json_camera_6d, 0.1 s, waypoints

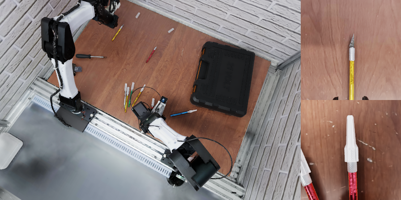R 34 79 901, 20 -12 97, 88 47 -12, 27. L -206 -435 966, 20 -11 97, 88 45 -13, 22. Camera 908, 0 -26 -97
{"right": {"position": [0.034, 0.079, 0.901], "rotation": [0.438, -0.876, -0.202, 0.876, 0.466, -0.124], "gripper": 0.027}, "left": {"position": [-0.206, -0.435, 0.966], "rotation": [0.426, -0.884, -0.192, 0.882, 0.453, -0.131], "gripper": 0.022}}

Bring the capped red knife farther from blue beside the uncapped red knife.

{"right": {"position": [0.036, 0.084, 0.907], "rotation": [0.436, -0.881, -0.185, 0.875, 0.463, -0.143], "gripper": 0.028}, "left": {"position": [-0.206, -0.435, 0.966], "rotation": [0.432, -0.882, -0.187, 0.879, 0.458, -0.132], "gripper": 0.022}}
